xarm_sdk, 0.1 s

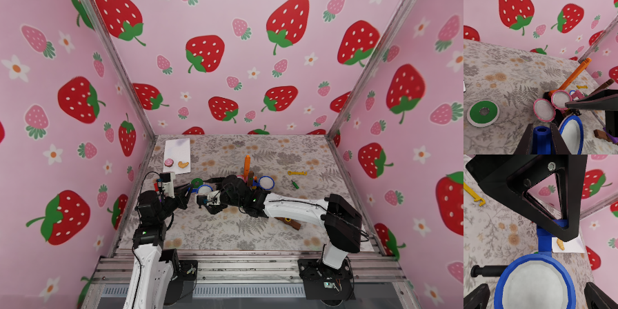R 245 168 192, 39 80 -45, 78 -3 63, 91. L 258 236 220, 82 -52 -24, -39 -81 44, 17. Camera -118 62 886, 63 0 -78, -1 -100 -1
right.set_servo_cartesian([245.4, 168.3, 191.9, 125.6, -39.6, 129.4])
right.set_gripper_position(813)
left.set_servo_cartesian([258.5, 235.7, 220.0, 118.4, -60.3, 32.3])
left.set_gripper_position(151)

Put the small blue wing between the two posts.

right.set_servo_cartesian([245.5, 171.4, 189.6, 125.5, -38.9, 129.4])
right.set_gripper_position(818)
left.set_servo_cartesian([258.5, 235.7, 219.9, 118.5, -60.3, 32.4])
left.set_gripper_position(0)
